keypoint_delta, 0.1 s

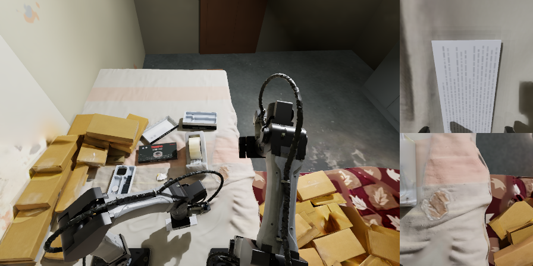R 192 539 370, 1 87 49, 100 -2 1, 93. L -68 814 225, -1 100 0, 22 0 -98, 55. Camera 849, 1 78 63, 100 -1 0

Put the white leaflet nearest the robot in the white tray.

R500500500 L502522501504500496501500504
